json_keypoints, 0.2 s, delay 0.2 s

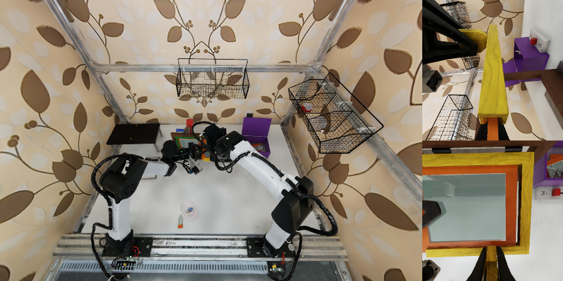R 341 -101 193, 44 -3 -90, -5 -100 1, 10. L 397 -31 170, 21 -98 2, 13 1 -99, 4. Camera -55 -54 801, 63 0 -78, 0 -100 0
{"right": {"points": [288.4, -97.6, 301.2, 341.7, -85.8, 193.3, 340.3, -116.0, 193.5]}, "left": {"points": [372.3, 86.5, 166.9, 398.9, -30.7, 157.8, 395.6, -30.9, 181.6]}}

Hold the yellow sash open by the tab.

{"right": {"points": [288.4, -97.6, 301.1, 341.6, -87.8, 193.2, 340.4, -113.9, 193.4]}, "left": {"points": [370.7, 69.0, 166.1, 397.3, -48.2, 159.1, 394.7, -48.2, 179.0]}}
